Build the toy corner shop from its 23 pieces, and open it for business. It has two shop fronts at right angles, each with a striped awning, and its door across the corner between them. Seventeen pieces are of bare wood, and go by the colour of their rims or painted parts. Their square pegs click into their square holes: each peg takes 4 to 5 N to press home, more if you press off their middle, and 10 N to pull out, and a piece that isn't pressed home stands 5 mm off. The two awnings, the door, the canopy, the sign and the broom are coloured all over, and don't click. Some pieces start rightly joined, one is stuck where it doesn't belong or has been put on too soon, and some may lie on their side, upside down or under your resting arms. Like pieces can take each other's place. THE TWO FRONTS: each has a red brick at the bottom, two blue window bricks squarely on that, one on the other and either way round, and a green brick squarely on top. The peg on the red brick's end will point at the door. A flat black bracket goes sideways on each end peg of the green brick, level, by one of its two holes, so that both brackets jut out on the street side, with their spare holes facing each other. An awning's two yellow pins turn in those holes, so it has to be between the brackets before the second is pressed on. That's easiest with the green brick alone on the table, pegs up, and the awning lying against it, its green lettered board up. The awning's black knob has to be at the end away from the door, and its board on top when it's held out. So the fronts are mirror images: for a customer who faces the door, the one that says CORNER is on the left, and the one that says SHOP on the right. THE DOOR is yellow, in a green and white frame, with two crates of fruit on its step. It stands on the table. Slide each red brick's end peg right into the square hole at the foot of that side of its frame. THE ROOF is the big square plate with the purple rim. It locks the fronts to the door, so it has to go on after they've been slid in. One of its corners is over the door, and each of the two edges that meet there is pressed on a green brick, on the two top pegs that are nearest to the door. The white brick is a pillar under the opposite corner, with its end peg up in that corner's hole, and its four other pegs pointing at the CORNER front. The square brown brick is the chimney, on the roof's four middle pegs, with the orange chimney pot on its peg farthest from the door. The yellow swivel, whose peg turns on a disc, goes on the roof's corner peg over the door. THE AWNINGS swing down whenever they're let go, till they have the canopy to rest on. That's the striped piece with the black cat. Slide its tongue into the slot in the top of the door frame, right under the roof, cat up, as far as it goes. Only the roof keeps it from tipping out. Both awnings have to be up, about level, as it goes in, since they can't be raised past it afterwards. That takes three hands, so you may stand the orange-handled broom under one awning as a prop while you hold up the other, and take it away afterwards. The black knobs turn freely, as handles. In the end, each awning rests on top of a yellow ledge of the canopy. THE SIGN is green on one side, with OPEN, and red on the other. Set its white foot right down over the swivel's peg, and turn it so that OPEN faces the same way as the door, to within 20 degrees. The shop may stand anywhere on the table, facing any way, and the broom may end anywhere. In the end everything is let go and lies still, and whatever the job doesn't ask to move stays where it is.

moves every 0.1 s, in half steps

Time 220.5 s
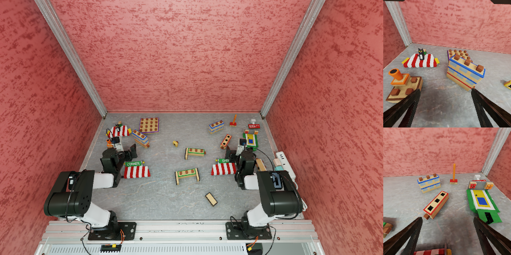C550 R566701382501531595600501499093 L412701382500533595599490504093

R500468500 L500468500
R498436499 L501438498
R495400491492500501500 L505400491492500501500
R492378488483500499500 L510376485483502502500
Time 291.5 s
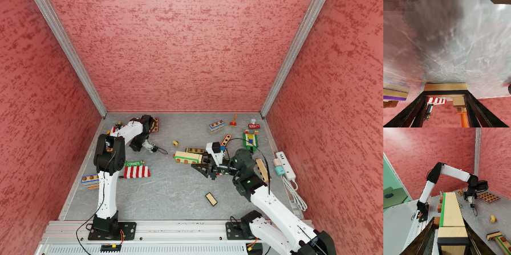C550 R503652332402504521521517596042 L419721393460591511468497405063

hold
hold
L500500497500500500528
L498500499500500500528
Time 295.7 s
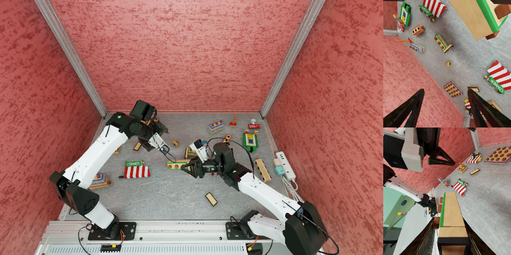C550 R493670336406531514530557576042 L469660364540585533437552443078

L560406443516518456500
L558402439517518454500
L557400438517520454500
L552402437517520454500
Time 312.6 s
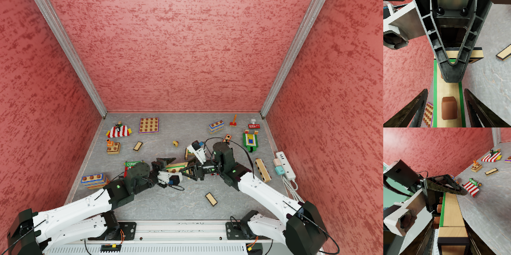C550 R491666329403524500515559580043 L487671336573533560518576437067

R502508517503510497490 L517508511
R501506514501508496490 L517508511
R501504508 L517508511
R501504506 L511508509
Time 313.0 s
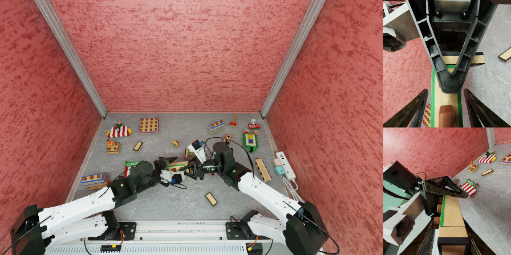C550 R491666331403525504518558579043 L489671338573533560518576437067

R501502506 L506506505
R500502503 L503506503
L504506501
L504508501
R500502503 L504508501
L504508501
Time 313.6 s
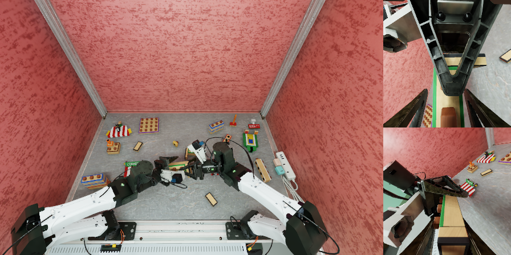C550 R491666331403526504519558579043 L489671338573532561518576438067

L504508501
L504508501
L503508500
L503508500
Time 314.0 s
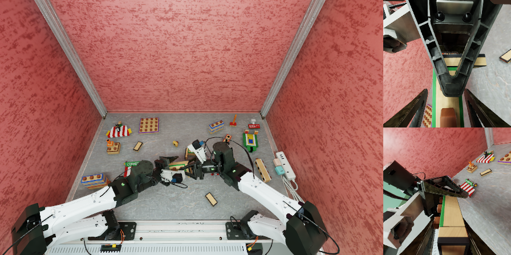C550 R491666331404526505520558579043 L489671339573532561518576438067

L503508500
L503508500
L503508500
L503508500
L501506498
L501504498
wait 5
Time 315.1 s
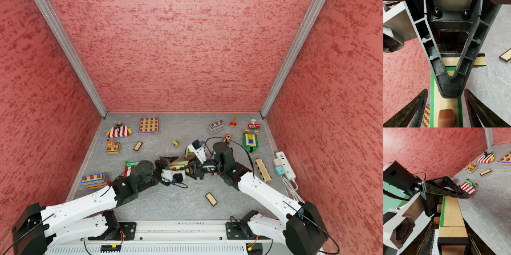C550 R491666331404526505520558579043 L489672339573533560518576437067

L500502500500500500460
L500502500500500500460
L500502500500500500470
L500506497499502502487
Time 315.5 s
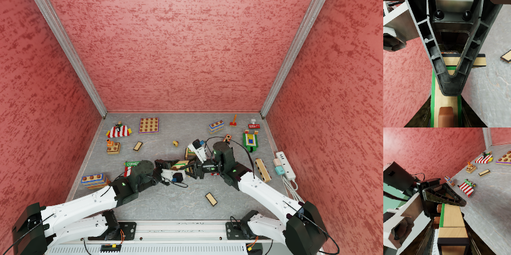C550 R491666332404527506521558579043 L489671339572532561519576438031

L500506497500502503488
L500504497499502502488
L501504496
L501506496
L501506496
L500504497
L500506497
L501506496
L501504496
L501504496
L500504497
L500506497
L501504496
L501504496
L501504496
R496480473 L500504497
R496480473 L501504496
R496482476 L501504496
R497484479 L500506497
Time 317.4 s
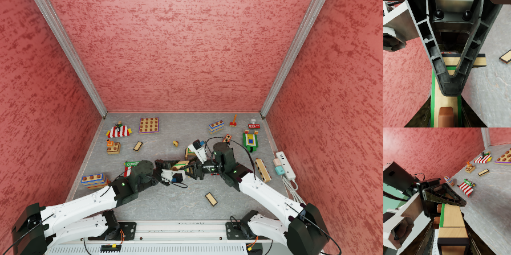C550 R491666331404527507522558579043 L490671339573532560518576437031

R495484481 L497508500
R495484481 L497508500
R495484481 L497506500
R495484481 L497508500
R495484481 L497508500
R495484481 L497508500
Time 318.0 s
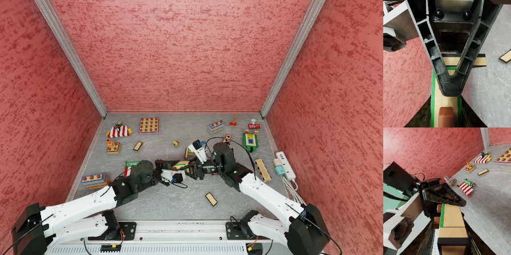C550 R491666331404528508523558578043 L490671338574532560518576437031

R494484482502494504490 L499508502
R494484482502494504490 L497508500
R494484482502494504490 L496508502
R494484482500494503490 L497508503
R494484482502494504490 L497508503
R494484482502494504490 L497508500
R494484482502494504490 L497508500
R494484482502494504490 L499508502
R494484482502494504490 L497508503
R524476481502494504527 L497508503
R551470480502494504527 L497508503
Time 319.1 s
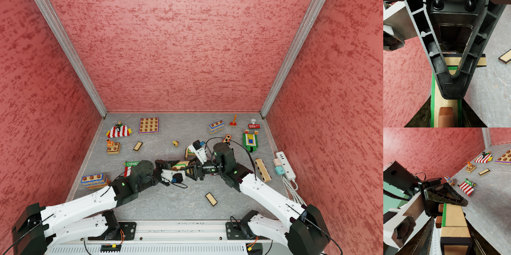C550 R492665329404527505521558579059 L490671338574532559518575437031

R571462496498504499519 L474498484
R580462522496518489500 L450486466
R559476523495518488500 L447488466
R545492530488526480500 L453508479502494520490
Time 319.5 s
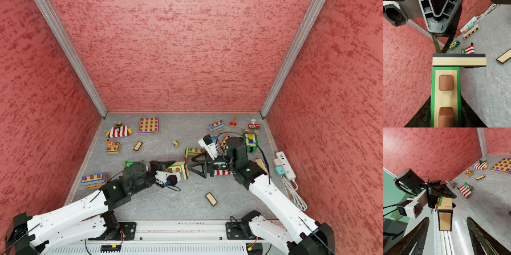C550 R501655331404526510523555581068 L485665335575528560520576439031

R539510538482534472500 L461544496500492541490
R543506551481546466500 L467564512501490558490
R547506562484552463500 L475552518507492560490
R554514563482556459500 L478544523510494560490
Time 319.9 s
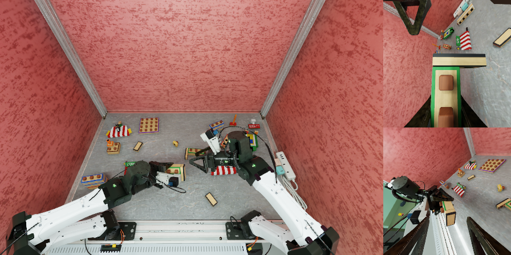C550 R504649335409535521538553575068 L482672336564545562504579439031

R561522561481560458500 L480546525508496562490
R568522556482562456500 L478544523508498562490
R573520550483562458500 L478542520508500562490
R579518545483562458500 L476538519510502563490
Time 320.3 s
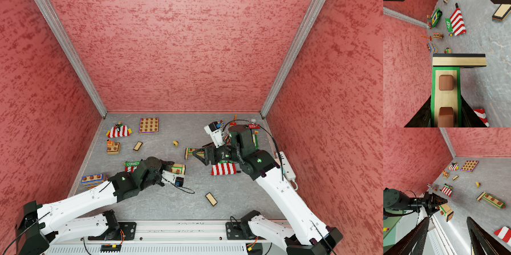C550 R509646341422549538561547564068 L481678340550559564482579441031

R588518542486562457500 L476538519510502563490
R593518536486562457500 L475536518508504562490
R598518529489560457500 L472536518507504563490
R595526524491556461500 L470534517507506563490
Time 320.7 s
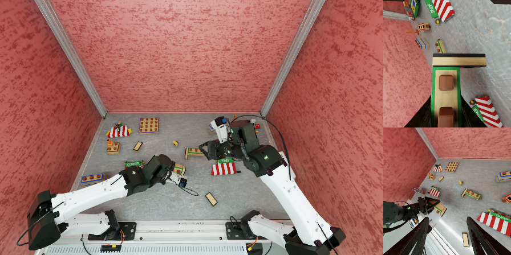C550 R517642345439560552579537549068 L480684344534569564460572444031

R591536519491552464500 L472532515507508563490
R575554516490542471500 L471532513506510565490
R559558513494534479500 L470530511506510565490
R546548510494526485500 L469528513503512565490
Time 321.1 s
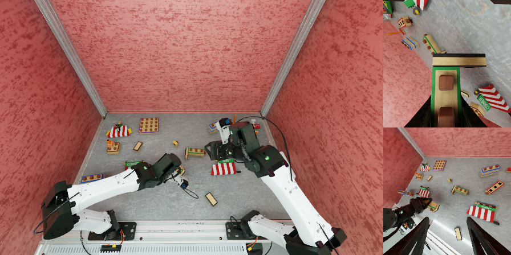C550 R524647345452567557587529539068 L480688346518574565439560448031

R539538509496522489500 L467526512503512565490
R534520513499520492500 L465526510502514567490
R531518513498520493500 L467526509502514567490
R529518512498520493500 L465526507501516568490
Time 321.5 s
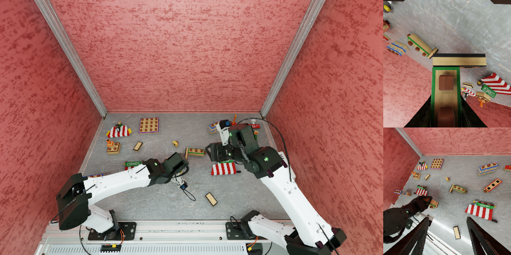C550 R524648345454568557588528537068 L479692349502576564422542453031

R529518512498518493500 L465524507501516568490
R529518512499518494500 L465524507501516568490
R529518512499518494500 L466524506501518568490
R531518510498518493500 L468528504499516564490
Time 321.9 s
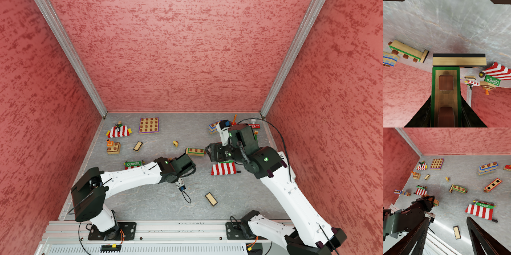C550 R524648345454568557588528537068 L478697352488575565411521459031

R529516512499518494500 L467528502498514556490
R529516512499518494500 L467522502498512546490
R529516512499518494500 L469518497499508536490
R529516512499518494500 L473514495500506528490
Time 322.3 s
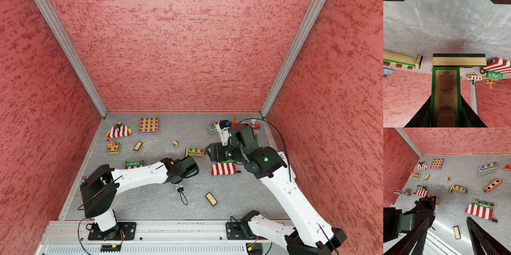C550 R525649345455568558589528537068 L477700353481573565407508463031

R529516512499518494500 L474518494499504523490
R526512509499516494500 L474522494501502521490
R519506508500510497500 L474524494499502520490
R513504506500508497500 L471526491499502520490
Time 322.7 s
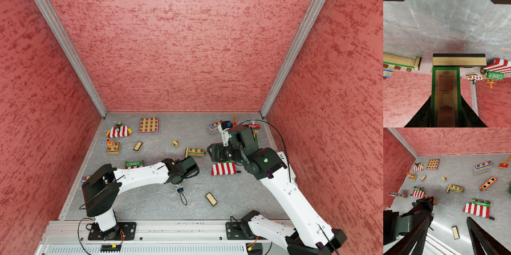C550 R527650346459569560591526532068 L477702353480573565407507464031

R509504505 L472522490498502522490
R507504504 L472516490499502520490
R506504502 L472512490499502520490
R506504502 L472510490499502520490
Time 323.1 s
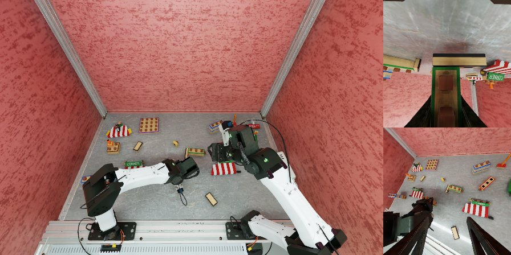C550 R527650346460569560591526531068 L477703353480573565407507464031

R504504501 L472510490499502520490
R506504502 L471510491499502520490
R504504501 L471510491499502520490
R504504501 L469512490499502520490
R504504501 L469512490499502520490
R506504502 L469512490498502522490
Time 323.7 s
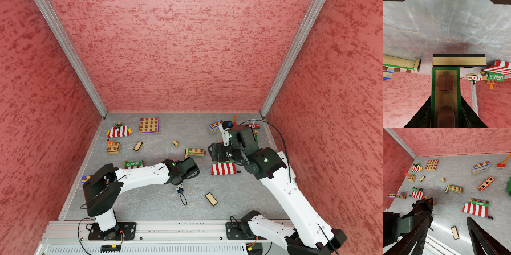C550 R527650346460569560591526531068 L477703353480573566407507464031

R506504502 L471510488498502522490
R504504501 L471510488497502519490
R504504501 L472508490497502519490
R506506502 L472508490497502519490
R511512509498506496500 L472510490497502519490
R511514512498506496500 L471510491497502519490
R509512510498506496500 L472508490497502519490
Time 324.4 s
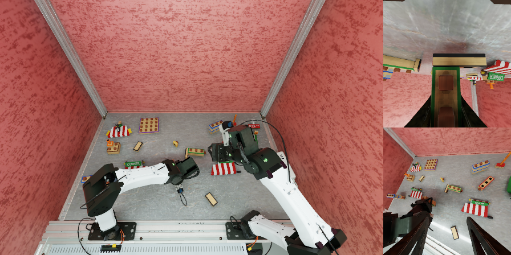C550 R528651347461569561592526530068 L477703353480573566407507464031

R508508509498504496500 L471508491497502519490
R506508508 L472508490497502519490
R505506507 L472508490497502519490
R505508507 L472510490497500519490
R505506507 L472510490497500519490
R505506507 L474508491499502517490
R505508507 L474508491497502519490
R505508507 L474508491497502519490
R505506507 L472508490497500519490
R505506507 L474508491499500517490
R505508507 L474508491499502517490
R505508507 L474508491499502517490
R505508507 L474508491497502519490
R505508507 L472508490497500519490
R505506507 L472508490497500519490
R503508505 L474508491499502517490
